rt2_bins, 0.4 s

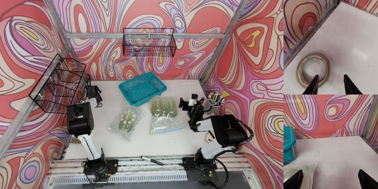R 406 -302 127, 99 -5 -16, -6 -100 -4, 90. L 466 436 69, 59 40 -70, 56 -83 0, 40. Camera -141 67 862, 63 -2 -77, -3 -100 1

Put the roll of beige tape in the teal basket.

0 128 128 128 128 128 128 1 128 128 129 128 127 128 144
